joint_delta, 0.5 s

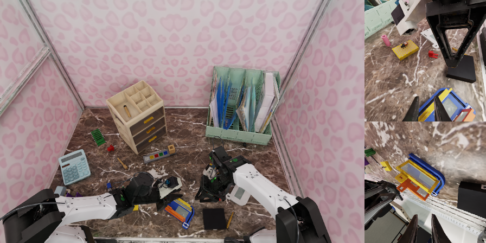R joints 26 79 50 -56 -37 36, 162 -114 118, -21 58 -79, -21 -82 -54, 22. L joints -53 81 28 24 17 10, 183 -28 114, 25 -84 -48, -96 -28 -1, 22. Camera -103 -57 912, 63 2 -77, 1 -100 -1

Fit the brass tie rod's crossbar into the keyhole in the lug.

R431401433410732555501 L436576451791254310501
